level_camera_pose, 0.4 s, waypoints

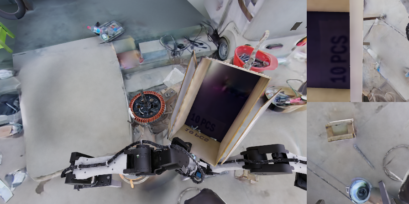R 690 837 56, 25 97 -4, -46 9 -88, 65. L 129 610 161, 70 55 47, -26 80 -54, 6. Camera 1529, -2 86 52, 100 2 0
R673709264525597496454509412065 L532653290570555547474580446006

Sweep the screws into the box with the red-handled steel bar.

R673709264525597496454509412066 L522657280560560553473578444000
